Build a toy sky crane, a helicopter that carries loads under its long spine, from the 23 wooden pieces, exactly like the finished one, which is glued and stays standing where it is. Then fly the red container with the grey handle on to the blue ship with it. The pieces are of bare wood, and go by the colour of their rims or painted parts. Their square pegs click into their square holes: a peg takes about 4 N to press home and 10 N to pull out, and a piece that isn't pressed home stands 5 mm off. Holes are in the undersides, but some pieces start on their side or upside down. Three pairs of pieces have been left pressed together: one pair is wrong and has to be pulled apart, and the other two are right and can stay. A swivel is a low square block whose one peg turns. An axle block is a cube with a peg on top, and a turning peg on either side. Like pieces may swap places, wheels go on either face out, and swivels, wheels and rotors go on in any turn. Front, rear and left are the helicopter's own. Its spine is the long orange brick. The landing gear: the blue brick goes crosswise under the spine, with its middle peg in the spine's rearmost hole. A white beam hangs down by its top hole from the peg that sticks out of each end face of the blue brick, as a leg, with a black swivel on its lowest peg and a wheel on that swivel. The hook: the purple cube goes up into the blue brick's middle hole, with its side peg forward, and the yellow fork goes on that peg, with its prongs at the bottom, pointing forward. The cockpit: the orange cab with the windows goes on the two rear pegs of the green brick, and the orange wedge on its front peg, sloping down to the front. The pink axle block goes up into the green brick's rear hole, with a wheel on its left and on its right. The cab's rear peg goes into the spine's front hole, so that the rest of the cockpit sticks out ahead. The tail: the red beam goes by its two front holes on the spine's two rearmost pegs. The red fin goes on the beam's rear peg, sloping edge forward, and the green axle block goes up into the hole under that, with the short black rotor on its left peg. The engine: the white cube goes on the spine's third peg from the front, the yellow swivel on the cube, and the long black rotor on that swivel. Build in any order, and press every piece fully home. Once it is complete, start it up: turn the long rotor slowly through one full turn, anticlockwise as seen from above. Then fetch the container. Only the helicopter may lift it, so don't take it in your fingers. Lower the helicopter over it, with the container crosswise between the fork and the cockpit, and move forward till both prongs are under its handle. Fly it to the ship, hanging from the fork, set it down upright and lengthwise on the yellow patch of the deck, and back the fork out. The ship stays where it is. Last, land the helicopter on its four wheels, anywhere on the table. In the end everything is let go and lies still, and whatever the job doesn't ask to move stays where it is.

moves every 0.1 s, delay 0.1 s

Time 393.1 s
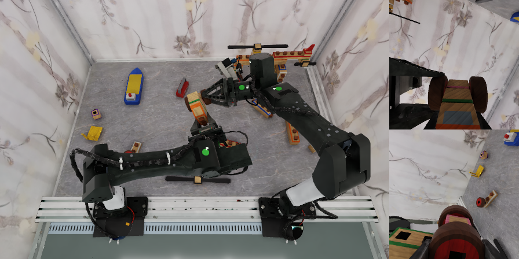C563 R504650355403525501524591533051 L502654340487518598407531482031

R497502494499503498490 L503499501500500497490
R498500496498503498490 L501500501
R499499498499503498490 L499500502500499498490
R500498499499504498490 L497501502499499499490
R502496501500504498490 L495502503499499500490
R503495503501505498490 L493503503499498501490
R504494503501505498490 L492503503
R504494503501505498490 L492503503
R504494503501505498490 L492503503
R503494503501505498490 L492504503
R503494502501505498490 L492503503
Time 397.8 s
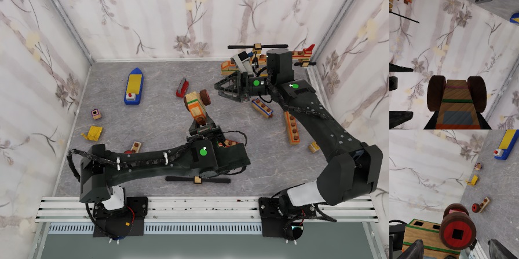C563 R517641359404525512527589537069 L501654340487518597407533482031

R529515470493497497500 L500491513491498498490
R526514464493498497500 L496489517484497496490
R523515462494498498500 L493488520478497495490
R516517472493499499500 L488488521474496493490
R509517482493499499500 L482490517472496492490
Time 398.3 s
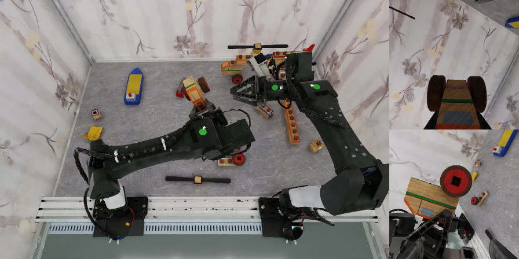C563 R527641348404526511529588537069 L501644350482532593413539470031

R504516491492498499500 L481507511471496492490
R503515495493499499500 L484523508470496491490
R503514496493499499500 L489543506470496490490
R502513498493500500500 L494554506471496488490
R502512499493500500500 L500544501478498489490
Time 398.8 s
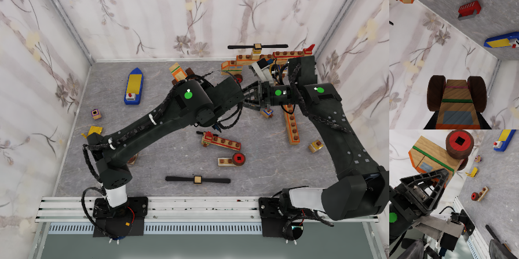C563 R527642346404527509528589537069 L493645357480556580420538453031

R501511500495500500500 L503545501479497487490
R501506501497500500500 L506546503479496484490
R500503501 L504550507478494481490
L503553508477493480490
L505551506477493478490
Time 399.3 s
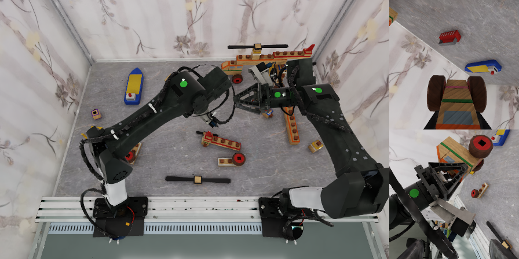C563 R527645346404527508528590532069 L489659361481576563430534438031

L509548504478493476490
L510544502479493475490
L510542502479493474490
L511539501480493474490
L511536501480493473490
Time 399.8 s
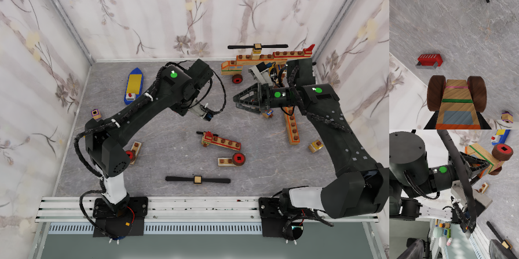C563 R527645346404527508528590532069 L484676365494592540449531420031

L512533500481493473490
L512530499481493472490
L512527498481492472490
L513525498482492471490
L513521497483492470490
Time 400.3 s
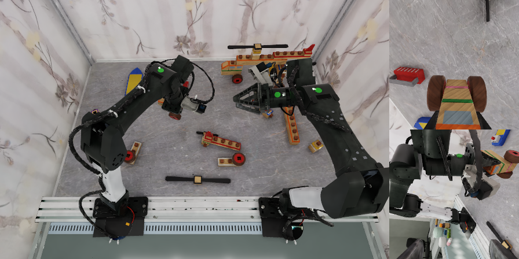C563 R527645346404527508528590532069 L481686368509597524466526410031

L513519497483493470490
L513514497484493469490
L513511498484493468490
L512508497485493467490
L512505496485493466490
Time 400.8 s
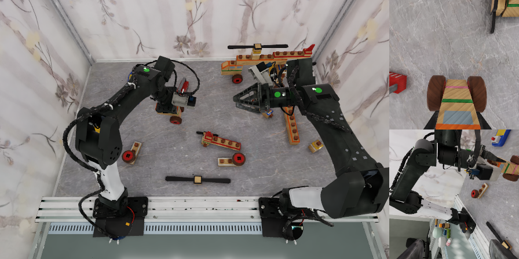C563 R527645346404527508528590533069 L477693371531594512486517402031

L511502496486493465490
L511498496487494465490
L511498496488495466490
L512498496490496467490
L516502494492499473490
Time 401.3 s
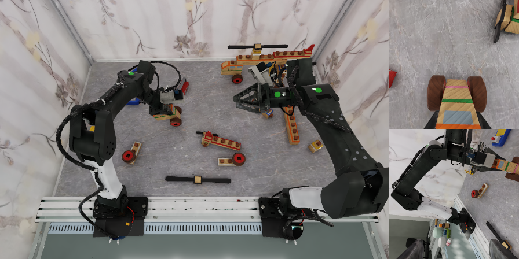C563 R527645346404527508528590533069 L472698372555583507505505400031

L519503493494501479490
L521502493496503483490
L520500493497503484490
L519499493497504485490
L518500492497504486490
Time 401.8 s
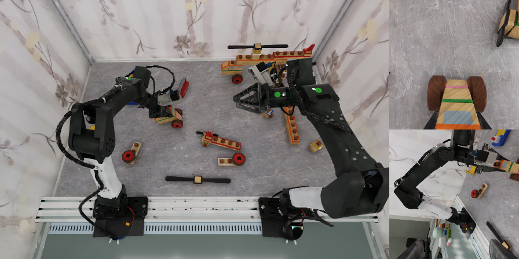C563 R527645346404527508528590532069 L472702373561579507508503400031

L517501492496503487490
L516504492496503488490
L514504491496503489490
L513504491496503490490
L512504491496503491490
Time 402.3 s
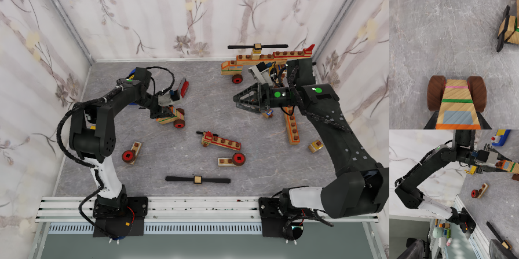C563 R527645346404527508528590532069 L474703373565576507507503400031

L511503491496503492490
L511503491496503492490
L511503491496503492490
L509503491496503493490
L507503491495502495490
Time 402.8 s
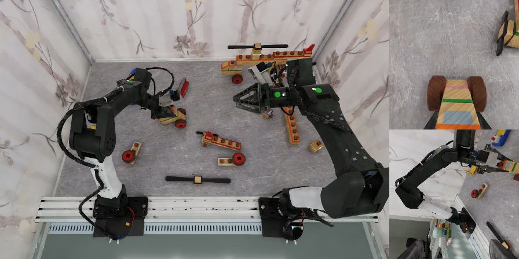C563 R527645346404527508528590532069 L475703373568573507507503400031

L504503491496502497490
L502502492496501499490
L500502493496501500490
L499501494497500500490
L499501495
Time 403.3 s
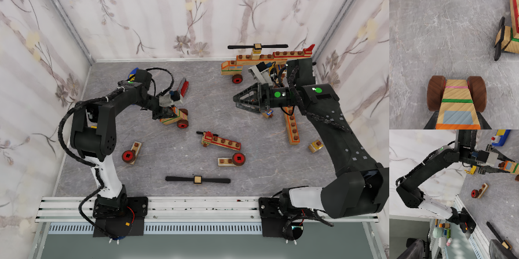C563 R527645346404527508528590532069 L476703373571571505506502400031

L499501496
L499501496
L499501496
L499501496
L499501496
L499501496
L499501496
L499501496
L499501497
L499501497
L499501498
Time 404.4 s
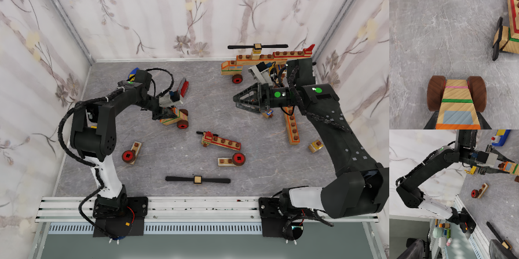C563 R527645346404527508528590532069 L476703372571571505505501400031

L499501498
L499501498
L499501498
L499501498
hold
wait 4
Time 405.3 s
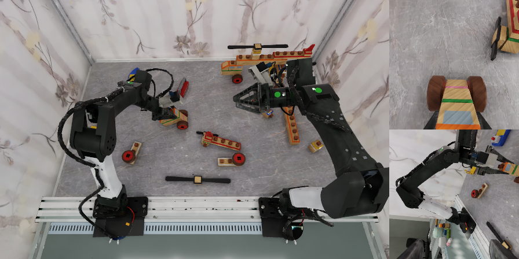C563 R527645346404527508528590532069 L476703372571571504505500400031

hold
L500500501500500500519
L500500501501500500519
L498489501501500500518
L499471512507501498500
L507455520511501498508
L515442525513501499508
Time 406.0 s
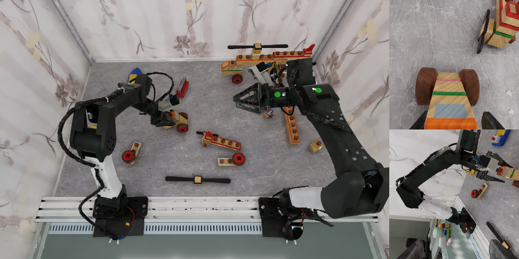C563 R527645346404527508528590532069 L475705366568573496507488401051

L505438534514499503505
L494439538514497507500
L486446537513496509500
R503506505502501498489 L476457532511495512500
R506511511505503496489 L468466530508495514500
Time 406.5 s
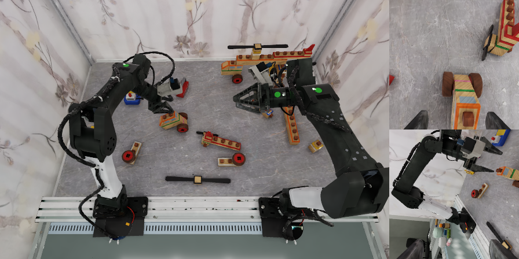C563 R527645346404527508528590532065 L473686373559580501512493401057

R507514514506504495493 L465473530507494515500
R511521520510505491500 L462483532508495516500
R515526526513506488500 L460491532508495517500
R516527527514506487500 L464495532509496515500
R518528527514506486500 L461498535510497516500
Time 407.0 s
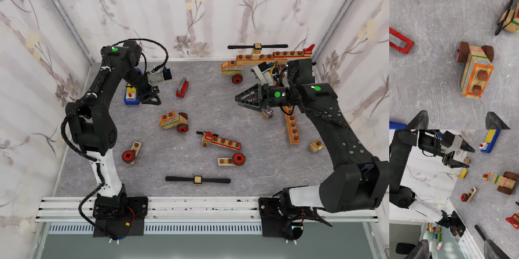C563 R531651352407533514536586536058 L460683378542591502522492403057

R519528526515505485500 L459498536511497517500
R519528524515505485500 L460497537512498516500
R521530524515504484500 L457497537512498517500
R523531524514504483500 L455496536511498518500
R523528524514503484500 L457495535511498517500
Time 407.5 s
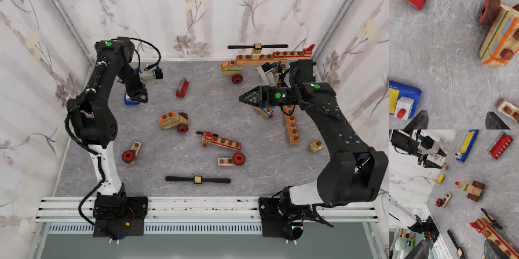C563 R538661360414544524550575544058 L445686383522598502530495405057

R525530523513503483500 L455495533510498518500
R526530522513502482500 L452495531509499518500
R526529520512502482500 L454494530509499518500
R528530519512501481500 L451494528509499518500
R529531518511500480500 L450493526508499519500
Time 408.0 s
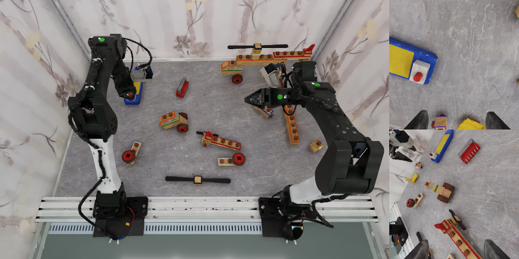C563 R546671367423555533564559549058 L429688387500600500535500406057

R529529517511500481500 L452492526508499518500
R530530516510499480500 L451495522506499519500
R532531515509499479500 L450499513502499519500
R531529514508499480500 L454500508500499518500
R532529512507498481500 L456507503497500516500
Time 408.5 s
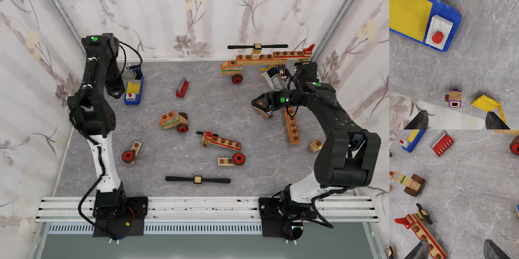C563 R557683373437568538575539554058 L410691391478597498539507408057

R532528510507497481500 L459512498495500515500
R533529509506497480500 L461519494493500515500
R535530507506496479500 L461524492492501515500
R536530506505496478500 L461525494493501514500
R535528506504496479500 L463522500496502514500
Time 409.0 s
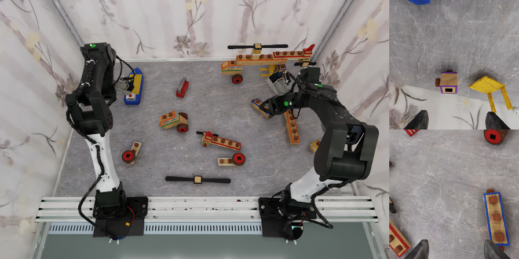C563 R569693375450577540579520559058 L398700381463590478541495409057

R533526504503496480500 L468519509502502511500
R530524503502496482500 L474516516506503509500
R528521501501496484500 L479513520509503506500
R524518501501496486500 L481510522510503505500
R519513500501497489500 L484506523511503504500
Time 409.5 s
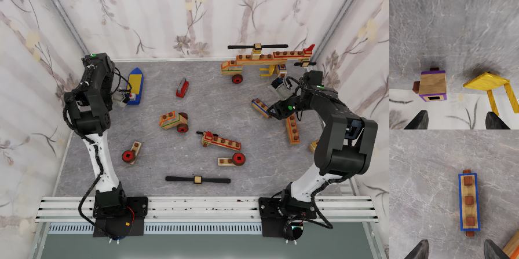C563 R578701376463584540578505562058 L391707377457585471542490410057

R513512501501498491500 L486502524511503504500
R508512502500499493500 L489499524511503504500
R506513503500499495500 L490497524511503504500
R505514503499500495500 L491497523510503503500
R505513503499500496500 L491496523510503503500
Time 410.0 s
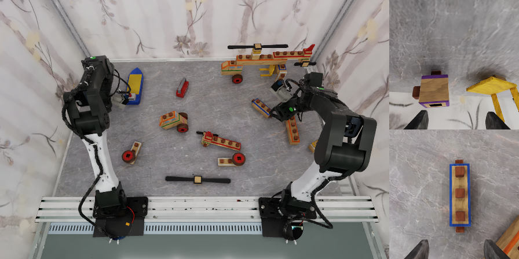C563 R580704376466585540577501564058 L390709377456585472542492409057

R504512503500500496500 L492496521510502503500
R504509502500500496500 L493496518509502503500
R503506501500500496500 L495496515507501502500
R503504501500500496500 L497495510505500501500
R502504500499500497500 L499496505503500500500
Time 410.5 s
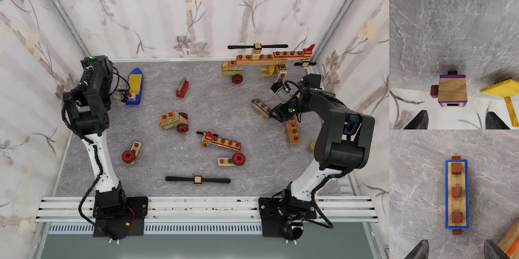C563 R581707377467586540577499564058 L388708382453586479539499408057

R502504500499500497500 L500499501
R502504500 L501500498
R501503500 L501500498
L501500498
L501500498
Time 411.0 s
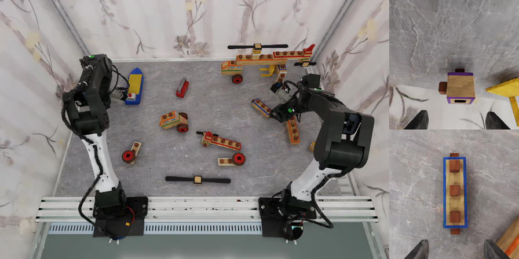C563 R581707377469587540577498563058 L388708383453586481539501408057

L501500498
L501500498
L501500498
L501500498
L501500498
R496507504 L497508496499499500500
R492514507501499500500 L494514494499498501500
R492514507 L494515495
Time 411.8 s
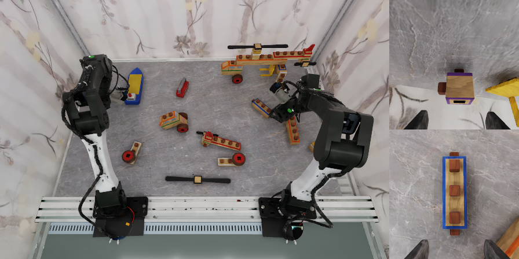C563 R581709378470587539576498565058 L387710381454586478540499408057

R494514506 L493514499
R497511507 L492512502503500502500
R497511507 L492513502503500502500
R497510505 L493509503503500502500
R497509504 L493505505503500502500
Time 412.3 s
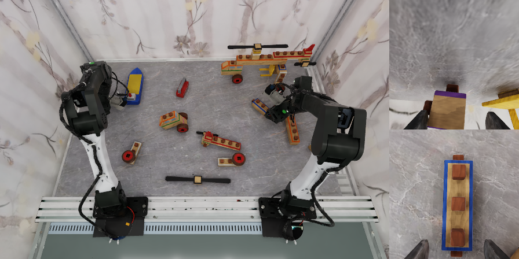C563 R578714380469587539575497566058 L385715379454586476542497409057

R498507504 L493505505503501502500
R498508504 L494506503502501502500
R498509504 L493508501
R498508503 L493507502
R499505502 L495504503
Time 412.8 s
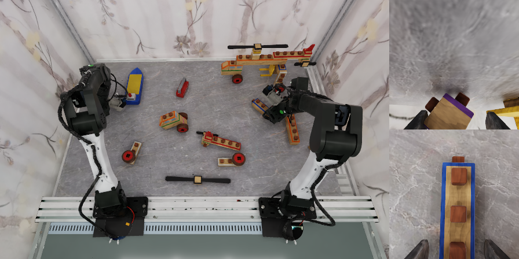C563 R577717382469587539575497566058 L384718379454586477542498409057

R500502501 L496502503
L497501503
L497501503
L497500503
L498500503
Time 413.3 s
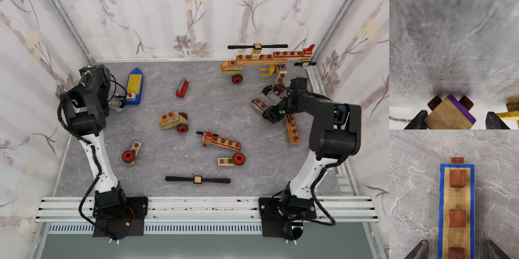C563 R577718382469586540575496565058 L383718379454586478541498409057

L498500502
hold
hold
hold
hold
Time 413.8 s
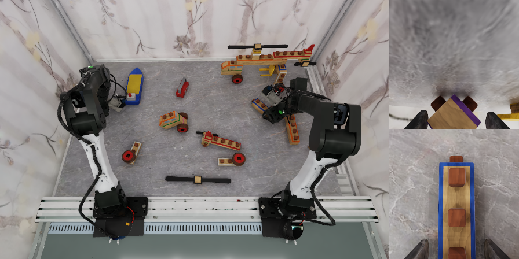C563 R577718382470587540576497564058 L382718380453585479541500409057

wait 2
L506490502
L511481504
L515471507
L518464509
L520465506501495499500
L518470501502491498500
